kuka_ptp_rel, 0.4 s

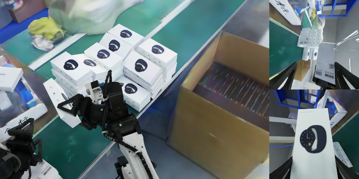R joints -29 31 30 -20 -56 64, 241 -205 258, 86 46 -20, -10 -23 -97, 79. L joints -44 80 41 27 13 -88, 287 -99 224, 53 -82 -20, 12 -16 98, 94. Camera -203 -6 912, 40 -48 -78, -77 -63 -1

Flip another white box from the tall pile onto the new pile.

R: PTP_REL {A1 3.90, A2 2.23, A3 -4.06, A4 10.68, A5 -0.02, A6 8.40}
R: GRIP(68.9)
L: PTP_REL {A1 -0.09, A2 2.76, A3 1.11, A4 0.65, A5 -0.45, A6 -0.94}
L: GRIP(93.9)
